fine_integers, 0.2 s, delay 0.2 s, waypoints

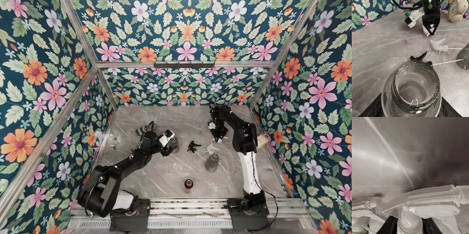R 398 -228 33, -27 -11 -96, 40 -91 -1, 30. L 314 91 140, 51 -73 -46, -82 -57 0, 62. Camera -113 69 903, 64 0 -77, -1 -100 0
39768,-22755,3286,29913,6336,-4547,3018,31358,9051,13980,20770,-10791,12559,6228

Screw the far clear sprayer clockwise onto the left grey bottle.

39555,-22702,6723,29895,6442,-4006,2018,31333,9311,14560,21184,-10595,12412,5176
